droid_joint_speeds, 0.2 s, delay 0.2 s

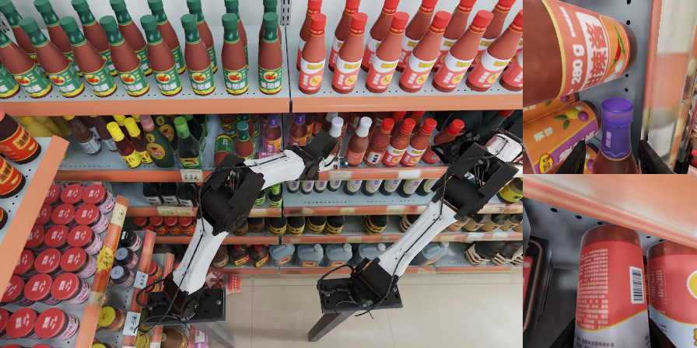R joints -53 134 109 -44 -47 114, 410 -573 91, 74 24 -63, -35 94 -5, 57. L joints -49 128 94 -21 -22 54, 406 -147 57, 63 -16 -76, -76 6 -64, 48. Camera -172 25 881, 55 -2 -84, -7 -100 -2

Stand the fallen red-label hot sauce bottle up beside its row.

[0.00, -0.06, -0.02, 0.05, -0.04, 0.01, 0.26, 0.03, 0.04, -0.01, 0.05, 0.01, 0.02, 0.50]
